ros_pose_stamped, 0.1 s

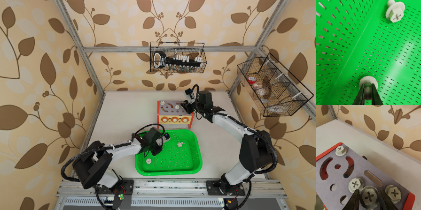R 451 -100 203, 67 54 -51, 63 -78 0, 31. L 218 58 38, 25 -43 -87, -87 -50 0, 11. Camera -112 57 875, 63 2 -77, 1 -100 -1
right_pose: {position: {x: 0.4505, y: -0.1000, z: 0.2029}, orientation: {x: -0.819, y: -0.290, z: -0.466, w: 0.165}}
right_gripper: {position: 0.0305}
left_pose: {position: {x: 0.2184, y: 0.0577, z: 0.0382}, orientation: {x: 0.837, y: -0.483, z: 0.223, w: 0.128}}
left_gripper: {position: 0.0111}

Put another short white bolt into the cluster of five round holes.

right_pose: {position: {x: 0.4507, y: -0.1012, z: 0.1861}, orientation: {x: -0.819, y: -0.291, z: -0.466, w: 0.164}}
right_gripper: {position: 0.0000}
left_pose: {position: {x: 0.2185, y: 0.0578, z: 0.0381}, orientation: {x: 0.837, y: -0.483, z: 0.223, w: 0.128}}
left_gripper: {position: 0.0000}
